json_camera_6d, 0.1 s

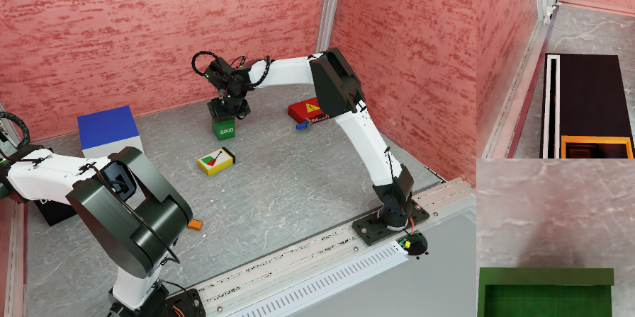R -41 -139 1085, -20 26 95, 92 -29 27, 77. L -464 18 699, -50 -8 86, 81 -39 43, 40. Camera 701, -1 -74 -67
{"right": {"position": [-0.041, -0.139, 1.085], "rotation": [-0.344, -0.921, 0.181, 0.918, -0.290, 0.270], "gripper": 0.077}, "left": {"position": [-0.464, 0.018, 0.699], "rotation": [-0.305, -0.916, -0.259, 0.813, -0.392, 0.431], "gripper": 0.040}}

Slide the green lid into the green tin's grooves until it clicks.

{"right": {"position": [-0.050, -0.178, 1.054], "rotation": [-0.293, -0.947, 0.130, 0.928, -0.249, 0.277], "gripper": 0.078}, "left": {"position": [-0.464, 0.018, 0.699], "rotation": [-0.305, -0.916, -0.258, 0.813, -0.392, 0.431], "gripper": 0.041}}
